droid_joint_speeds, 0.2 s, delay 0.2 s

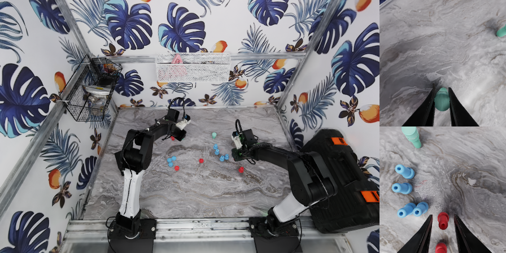R joints 16 93 48 -17 0 0, 348 -205 46, 44 13 -89, 27 -96 0, 40. L joints -19 129 94 -26 13 20, 493 94 37, 37 -36 -86, -68 -74 2, 25. Camera -130 45 881, 63 0 -77, -1 -100 -2

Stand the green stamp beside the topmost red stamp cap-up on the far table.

[0.01, 0.03, -0.02, 0.05, 0.01, 0.03, 0.57, 0.00, 0.00, 0.00, 0.00, 0.00, 0.00, 0.79]
